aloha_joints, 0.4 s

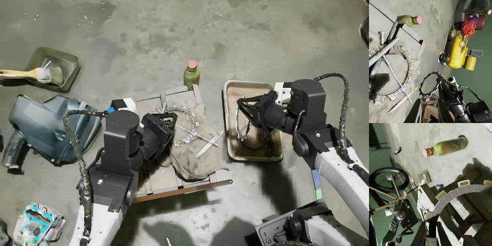R joints -10 73 36 -7 -32 76, 344 -231 382, 70 42 -58, -59 -10 -80, 15. L joints -32 92 67 -13 22 -71, 351 -38 449, 42 -71 -57, 25 -51 82, 23. Camera 160 10 1094, 26 -11 -96, -37 -93 1
[-0.564, 1.599, 1.163, -0.226, 0.387, -1.239, 0.25, -0.178, 1.270, 0.635, -0.115, -0.566, 1.323, 0.16]

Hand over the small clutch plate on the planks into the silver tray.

[-0.649, 1.740, 1.451, -0.620, 0.096, -1.294, 0.25, -0.158, 1.490, 0.690, -0.142, -0.304, 1.370, 0.00]
